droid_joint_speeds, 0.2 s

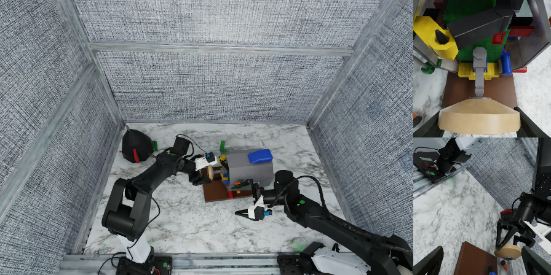R joints 30 66 29 12 -57 -68, 184 -33 190, 0 97 -24, 69 17 71, 91. L joints -18 100 67 -28 44 52, 334 63 124, 9 -77 -63, -99 -13 1, 76. Camera -92 98 900, 63 -3 -78, -1 -100 3

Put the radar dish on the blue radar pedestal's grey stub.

[0.00, 0.00, 0.00, 0.00, 0.00, 0.00, 0.01, -0.02, 0.01, 0.01, 0.02, -0.01, -0.03, 0.63]
